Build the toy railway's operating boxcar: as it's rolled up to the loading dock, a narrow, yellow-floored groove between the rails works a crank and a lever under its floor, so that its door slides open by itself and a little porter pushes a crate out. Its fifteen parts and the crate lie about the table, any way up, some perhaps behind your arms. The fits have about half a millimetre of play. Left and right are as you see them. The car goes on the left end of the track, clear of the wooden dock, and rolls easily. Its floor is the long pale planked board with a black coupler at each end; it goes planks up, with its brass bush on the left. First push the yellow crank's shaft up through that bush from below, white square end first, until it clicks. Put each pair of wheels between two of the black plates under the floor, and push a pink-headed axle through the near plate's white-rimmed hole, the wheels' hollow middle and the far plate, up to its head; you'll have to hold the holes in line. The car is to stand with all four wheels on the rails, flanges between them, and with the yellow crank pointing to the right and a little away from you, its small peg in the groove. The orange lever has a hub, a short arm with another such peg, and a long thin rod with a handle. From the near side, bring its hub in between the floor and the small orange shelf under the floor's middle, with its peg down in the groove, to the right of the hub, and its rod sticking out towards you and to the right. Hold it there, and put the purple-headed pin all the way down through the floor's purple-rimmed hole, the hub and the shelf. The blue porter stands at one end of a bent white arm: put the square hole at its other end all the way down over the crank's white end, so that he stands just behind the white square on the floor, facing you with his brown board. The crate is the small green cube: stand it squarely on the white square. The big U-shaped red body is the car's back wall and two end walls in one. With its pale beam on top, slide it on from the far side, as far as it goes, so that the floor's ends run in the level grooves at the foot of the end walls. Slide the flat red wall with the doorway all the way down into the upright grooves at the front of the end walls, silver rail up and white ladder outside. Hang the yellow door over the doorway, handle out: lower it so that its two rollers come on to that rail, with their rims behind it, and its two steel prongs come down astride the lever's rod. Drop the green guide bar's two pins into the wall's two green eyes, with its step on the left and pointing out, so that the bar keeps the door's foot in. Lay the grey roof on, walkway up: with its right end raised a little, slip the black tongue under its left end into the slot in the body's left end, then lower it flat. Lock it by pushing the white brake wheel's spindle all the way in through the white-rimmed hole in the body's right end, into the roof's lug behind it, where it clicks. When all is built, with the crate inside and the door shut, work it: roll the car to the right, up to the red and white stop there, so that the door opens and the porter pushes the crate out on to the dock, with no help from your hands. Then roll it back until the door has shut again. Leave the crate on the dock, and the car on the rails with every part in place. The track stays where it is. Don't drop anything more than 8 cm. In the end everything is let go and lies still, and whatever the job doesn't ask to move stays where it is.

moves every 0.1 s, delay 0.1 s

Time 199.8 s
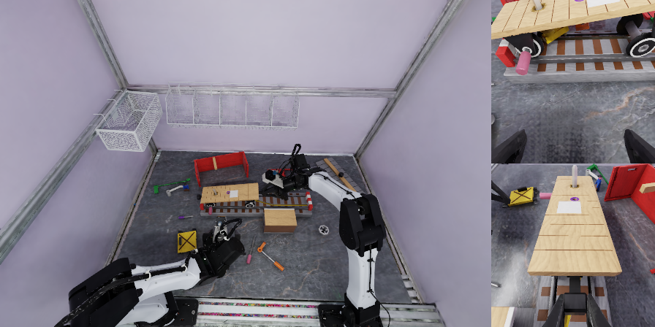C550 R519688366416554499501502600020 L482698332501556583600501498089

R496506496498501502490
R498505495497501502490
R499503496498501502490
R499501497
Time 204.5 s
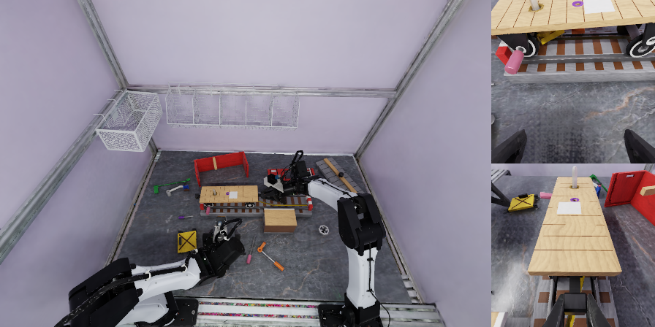C550 R518693366411545500501503600020 L482698332501556583600501498089

hold
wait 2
R500502502501500501490
R500503503502500503490
R500506502502500503490
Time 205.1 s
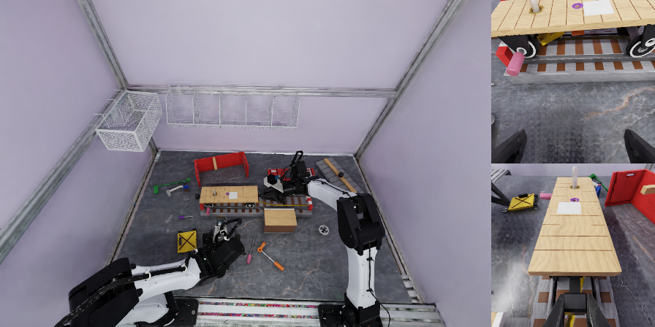C550 R518693366411545500501502600020 L482698332501556583600501498089

R501508502501500503490
R501509502501500503490
R501508502501500503490
R501508501500500503490
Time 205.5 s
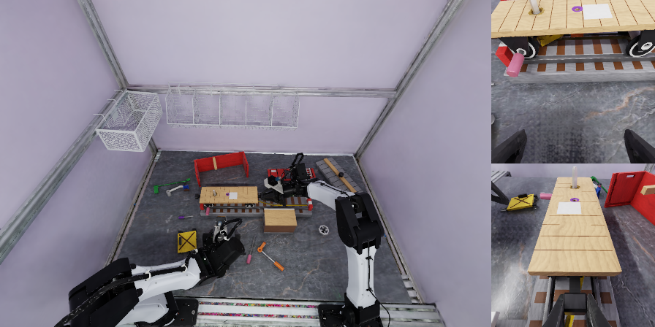C550 R518695366409542500500501600020 L482698332501556583600501498089

R502509500498501502490
R502507500
R502504500
R501502501
